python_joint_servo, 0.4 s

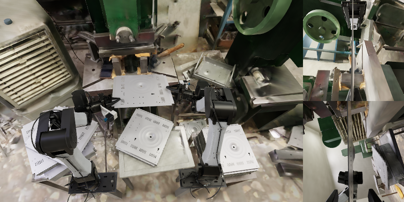R joints -4 125 54 61 -74 95, 439 -123 113, 35 93 -5, -26 5 -96, 40. L joints 9 100 36 38 71 102, 363 142 147, 43 -89 -14, -25 3 -97, 2. Camera -123 0 880, 54 -3 -84, -4 -100 1
right.servo_j([-0.076, 2.188, 0.939, 1.072, -1.289, 1.660])
right.gripper.move(0.040)
left.servo_j([0.150, 1.739, 0.636, 0.655, 1.240, 1.780])
left.gripper.move(0.002)

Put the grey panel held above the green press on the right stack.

right.servo_j([-0.036, 2.153, 0.940, 1.058, -1.270, 1.652])
right.gripper.move(0.034)
left.servo_j([0.158, 1.745, 0.669, 0.753, 1.301, 1.807])
left.gripper.move(0.000)
